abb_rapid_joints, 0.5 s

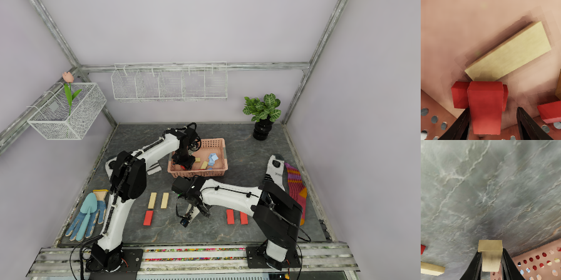R joints 60 103 70 -52 14 -83, 205 -32 54, 25 -5 -97, 60 79 12, 24. L joints -31 135 115 -68 -1 1, 402 64 29, 3 0 -100, -54 -84 -1, 54. Camera -50 -63 790, 64 -1 -77, -2 -100 0
T_ROB_R: MoveAbsJ [60.3,102.8,69.8,-51.9,14.4,-82.7], vmax, fine, tool0;
T_ROB_R: g_MoveTo 23.7;
T_ROB_L: MoveAbsJ [-31.3,135.1,115.3,-67.7,-0.7,1.2], vmax, fine, tool0;
T_ROB_L: g_MoveTo 54.1;

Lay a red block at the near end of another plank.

T_ROB_R: MoveAbsJ [58.8,103.6,70.8,-51.2,12.9,-63.2], vmax, fine, tool0;
T_ROB_R: g_MoveTo 0.0;
T_ROB_L: MoveAbsJ [-30.5,134.0,114.5,-65.3,0.4,2.0], vmax, fine, tool0;
T_ROB_L: g_MoveTo 54.2;
